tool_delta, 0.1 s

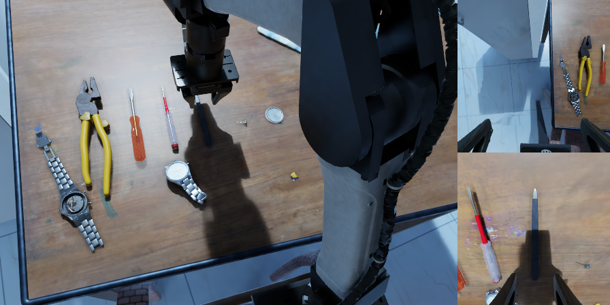R 10 486 352, 1 100 -2, 97 -1 26, 40. L -351 241 145, -13 90 42, 95 0 30, 93. Camera 542, 11 89 45, 99 -12 0

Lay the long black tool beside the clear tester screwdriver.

R476506446500501500501 L500500500
